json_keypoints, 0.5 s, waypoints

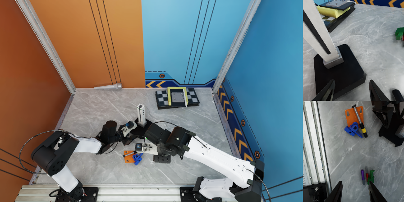R 138 -93 211, 21 23 -95, 98 -6 20, 41. L 317 35 75, 47 -76 -45, -87 -49 -8, 55. Camera -126 -66 896, 64 0 -77, 0 -100 0
{"right": {"points": [112.7, -120.0, 325.3, 108.0, -90.7, 205.2, 167.2, -94.6, 217.2]}, "left": {"points": [260.5, 125.8, 129.7, 284.8, 16.7, 72.2, 349.6, 53.5, 78.3]}}

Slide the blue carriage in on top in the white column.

{"right": {"points": [110.1, -123.9, 321.2, 103.3, -100.6, 199.8, 162.6, -103.7, 211.0]}, "left": {"points": [259.6, 125.1, 163.4, 235.8, 26.1, 90.8, 305.7, 32.8, 92.7]}}
